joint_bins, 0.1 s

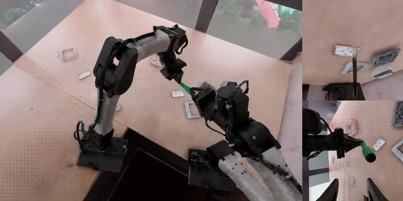R joints 33 27 33 -38 2 74, 193 -110 206, 73 44 -53, -28 -52 -81, 45. L joints -32 120 98 -63 27 -71, 316 -55 94, -18 -42 -89, 64 -74 22, 4. Camera -114 6 733, 44 7 -90, 15 -99 0

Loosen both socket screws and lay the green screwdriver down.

114 129 117 141 116 122 119 128 128 128 128 128 128 0
